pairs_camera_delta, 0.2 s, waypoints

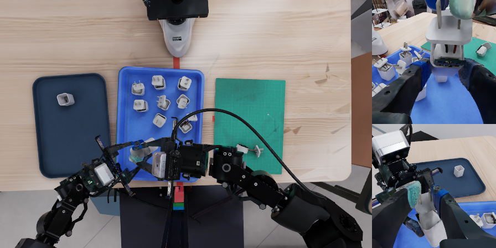R -110 64 505, -97 -8 21, 8 -100 0, 15. L -99 60 570, 86 -51 5, 51 86 2, 31. Camera 724, 2 3 -100

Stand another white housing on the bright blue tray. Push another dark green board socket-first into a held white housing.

R: position x=+7 y=-5 z=+11 rotation rx=+0.2 ry=+1.0 rz=+0.2 grip=-15 | L: position x=+0 y=+0 z=+0 rotation rx=-0.1 ry=+0.2 rz=+0.0 grip=-31
